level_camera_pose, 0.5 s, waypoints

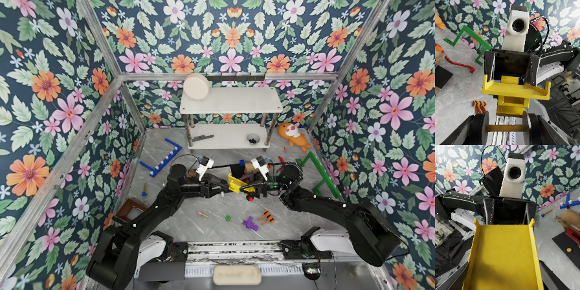R 98 653 322, -100 -2 -6, -6 59 80, 68. L 24 655 324, 100 6 4, 7 -68 -73, 65. Camera 908, 0 78 63, 100 0 0
R524663331400498494494559580068 L506664331600506504507432427065

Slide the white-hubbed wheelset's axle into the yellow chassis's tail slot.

R524663331400499494494559580051 L506660332600502505506441420049
